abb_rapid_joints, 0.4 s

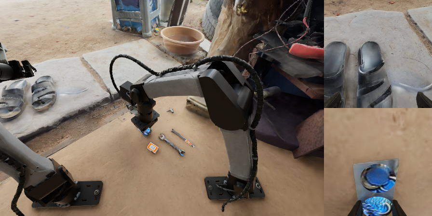R joints 53 121 88 -57 0 10, 239 38 18, 2 1 -100, 69 -73 0, 36. L joints 41 103 78 -14 21 11, 423 565 173, 78 20 -59, 30 -95 8, 93. Camera -93 8 541, 65 -7 -75, -4 -100 5
T_ROB_R: MoveAbsJ [53.4,120.7,88.5,-56.8,0.2,10.0], vmax, fine, tool0;
T_ROB_R: g_MoveTo 36.5;
T_ROB_L: MoveAbsJ [40.9,102.8,78.0,-14.1,21.0,10.8], vmax, fine, tool0;
T_ROB_L: g_MoveTo 93.2;

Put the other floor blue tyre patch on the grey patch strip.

T_ROB_R: MoveAbsJ [53.3,121.8,88.7,-56.1,0.5,10.4], vmax, fine, tool0;
T_ROB_R: g_MoveTo 32.1;
